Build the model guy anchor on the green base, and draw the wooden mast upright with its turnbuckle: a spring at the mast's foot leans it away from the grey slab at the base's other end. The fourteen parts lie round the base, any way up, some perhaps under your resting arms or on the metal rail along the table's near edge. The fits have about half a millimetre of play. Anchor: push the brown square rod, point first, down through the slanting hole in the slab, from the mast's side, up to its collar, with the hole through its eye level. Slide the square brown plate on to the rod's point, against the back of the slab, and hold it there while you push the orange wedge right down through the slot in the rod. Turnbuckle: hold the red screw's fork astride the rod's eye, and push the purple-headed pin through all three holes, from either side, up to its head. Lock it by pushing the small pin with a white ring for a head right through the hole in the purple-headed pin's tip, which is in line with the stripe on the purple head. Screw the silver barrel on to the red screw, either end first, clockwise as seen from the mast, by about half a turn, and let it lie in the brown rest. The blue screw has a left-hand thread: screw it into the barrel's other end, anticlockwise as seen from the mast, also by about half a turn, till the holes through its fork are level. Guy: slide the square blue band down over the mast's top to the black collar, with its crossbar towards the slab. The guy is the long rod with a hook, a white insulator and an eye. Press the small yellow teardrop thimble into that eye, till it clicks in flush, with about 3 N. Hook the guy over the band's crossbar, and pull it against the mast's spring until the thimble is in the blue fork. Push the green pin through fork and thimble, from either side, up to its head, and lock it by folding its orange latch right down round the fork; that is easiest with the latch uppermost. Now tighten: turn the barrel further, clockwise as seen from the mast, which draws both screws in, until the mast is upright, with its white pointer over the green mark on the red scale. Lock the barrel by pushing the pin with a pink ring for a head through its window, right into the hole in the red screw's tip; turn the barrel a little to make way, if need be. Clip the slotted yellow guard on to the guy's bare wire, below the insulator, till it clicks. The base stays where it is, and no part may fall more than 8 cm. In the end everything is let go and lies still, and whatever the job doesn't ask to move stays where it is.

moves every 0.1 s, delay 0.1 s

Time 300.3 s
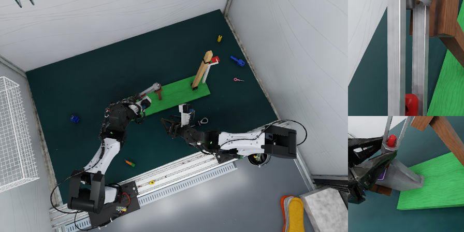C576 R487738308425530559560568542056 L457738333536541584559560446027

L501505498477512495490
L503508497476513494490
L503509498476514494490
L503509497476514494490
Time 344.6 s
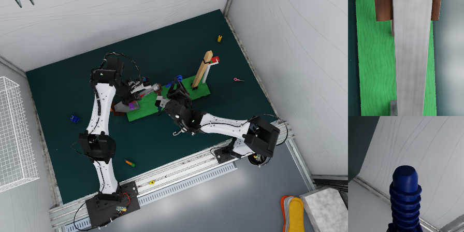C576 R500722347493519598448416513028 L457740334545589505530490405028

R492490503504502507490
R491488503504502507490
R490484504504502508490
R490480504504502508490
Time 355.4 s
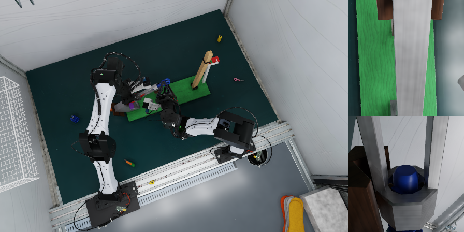C576 R487725345489501599461408496027 L457740334544589505531489406028

R497499501502495497490
R498500501501495498535
R498500501501496499535
R500501501501497499528
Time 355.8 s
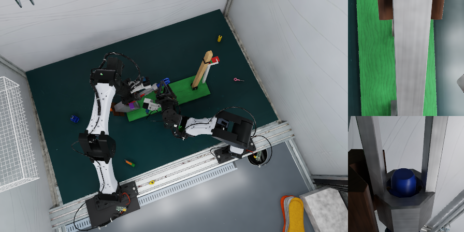C576 R485725345485499599460409493046 L457740334545589505531489405028

R507501502
R510501502500503499500
R512501503500504499500
R513501503500505499500
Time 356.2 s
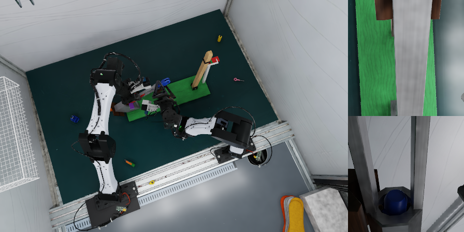C576 R483725344480498598461409490061 L457740334545589504530490405028

R524501497500505499476
R535500491500505499476
R536491480492502499488
R530475473485500502500
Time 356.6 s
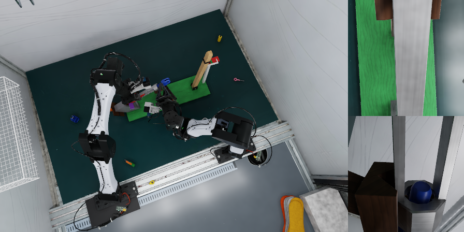C576 R485728342479501598457410491037 L457740334545589504530490405028

R527466479479500504500
R528476490474501500500
R530498503471503493500
R533514508469504488500
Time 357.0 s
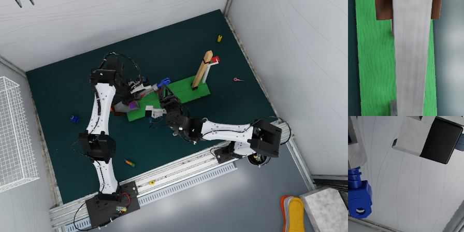C576 R487712335470514594468405504037 L457740334545589504530490405028

R538519512468506488500
R539514511468506490500
R537511509469506493500
R534512508469506494500
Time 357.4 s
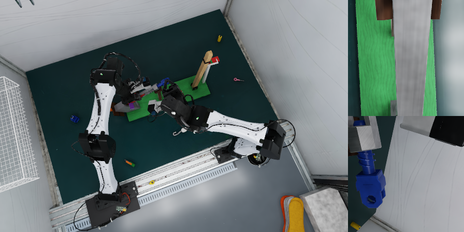C576 R491711339471543586464412532037 L457740334545589504530489405028

R530517506469506494500
R528519504469506494500
R526517502470506496500
R525514501470506497500
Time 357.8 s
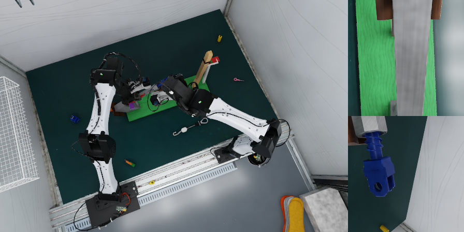C576 R495712343474566570465426557037 L457740334545589504530489405028

R523513500470506499500
R521512499470505500500
R518513497470505501500
R515513495470504501500
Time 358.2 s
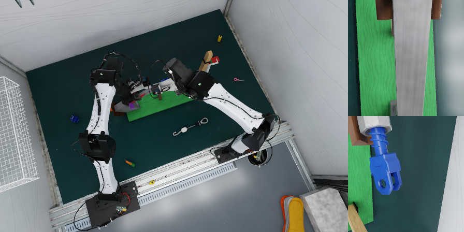C576 R496713346473582550470443576037 L457740334545589504530489405028

R512512494470503502500
R511512493470502503500
R509511492470501505500
R506510491471501506500
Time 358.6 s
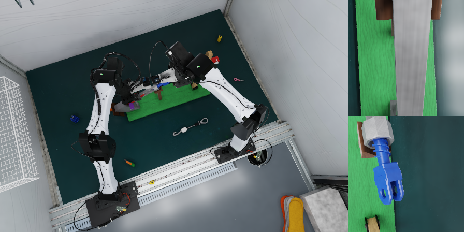C576 R495715348467591527474464590037 L457740334545589504530489405028

R502509489471499507500
R499508489471498507500
R497508487471497508500
R497507486472496508500
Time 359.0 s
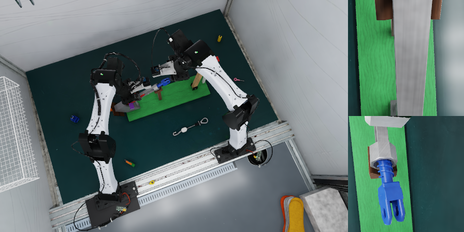C576 R491717349457590503476485596037 L457740334545589504530489405028

R502505485478497506500
R506502486482496505500
R509501488484496505500
R514499493488497503500
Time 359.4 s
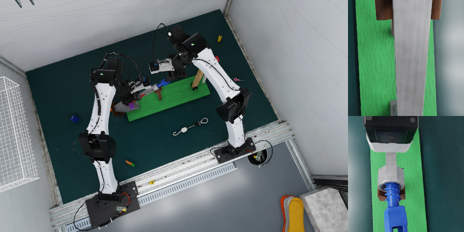C576 R487719347449585485473501596037 L457740334545589504530489405028

R518501495491499500500
R521502496493499498500
R522501496495500497500
R523501497496500497500
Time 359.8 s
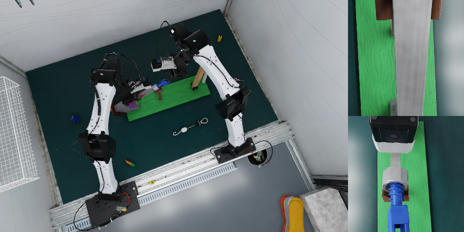C576 R488719347446581479471505595037 L457740334545589504530489405028

R523502498496500497500
R520502496496500496500
R518502494496500496500
R516502493496500496500
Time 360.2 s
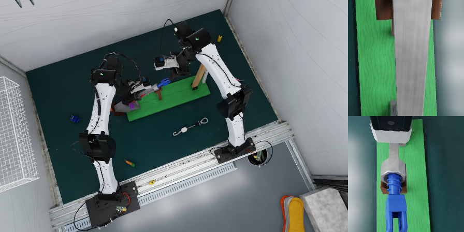C576 R490719349445581479471505595037 L457740334545589504530489405028

R515502493496500496500
R515502493496500496500
R515502493496501496500
R515502493496501496500
R515502493496501496500
R515502494496501496500
R515502494496501496500
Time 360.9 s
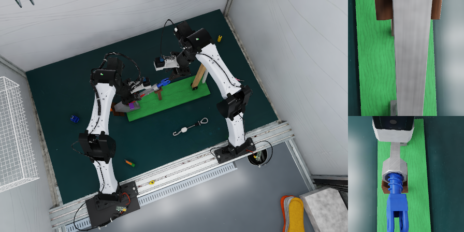C576 R490719348446581478470506595037 L457740334545589504530489405028

R514500494497501497500
R512500494497500497500
R511500494498500497500
R511498495
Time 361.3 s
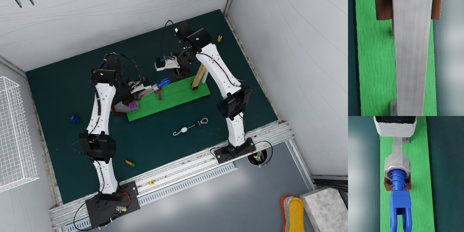C576 R491720348446581477471507595037 L457740334545589504530489405028

R511498496
R511498496
R511498496
R511498496
R511498496
R511498496
R511498496
R510498496
R507498496
